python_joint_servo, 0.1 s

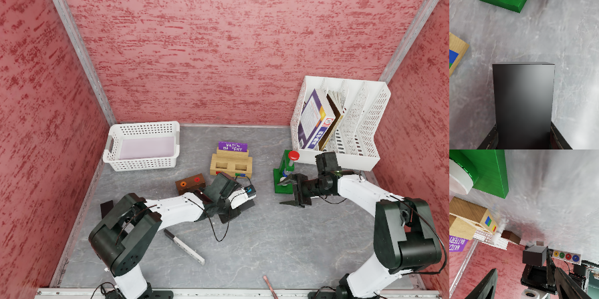R joints 6 95 56 -29 -46 94, 331 -152 97, 20 73 -66, -94 -4 -33, 66. L joints -42 98 53 -9 7 25, 297 14 55, 36 -48 -80, -90 -40 -16, 44. Camera -128 71 884, 64 -2 -77, 0 -100 2
right.servo_j([0.104, 1.660, 0.980, -0.508, -0.805, 1.645])
right.gripper.move(0.066)
left.servo_j([-0.737, 1.706, 0.918, -0.149, 0.126, 0.432])
left.gripper.move(0.044)

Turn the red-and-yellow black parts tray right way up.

right.servo_j([0.183, 1.611, 0.919, -0.340, -0.900, 1.641])
left.servo_j([-0.685, 1.629, 0.795, 0.126, 0.237, 0.535])
left.gripper.move(0.000)
